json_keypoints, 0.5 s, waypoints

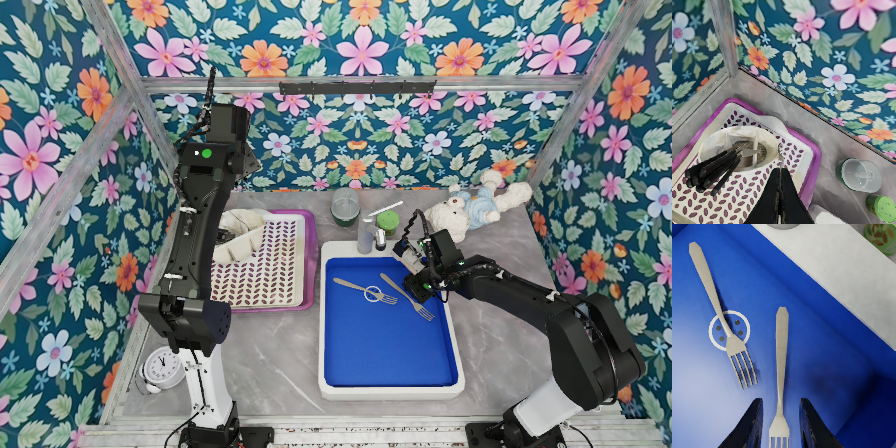R 344 -121 78, 39 32 -86, 66 -75 2, 27. L 499 298 349, 71 24 -66, 47 -86 19, 2. Camera -109 70 892, 63 0 -78, -1 -100 -1
{"right": {"points": [297.8, -159.8, 181.3, 328.7, -103.4, 77.3, 359.8, -138.6, 78.0]}, "left": {"points": [414.0, 269.0, 428.7, 504.3, 288.2, 351.2, 493.8, 307.2, 346.9]}}

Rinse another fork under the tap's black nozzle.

{"right": {"points": [304.7, -155.1, 179.8, 327.0, -105.0, 70.5, 357.3, -141.6, 70.2]}, "left": {"points": [417.5, 274.4, 425.8, 504.4, 299.6, 346.4, 494.2, 316.4, 343.0]}}
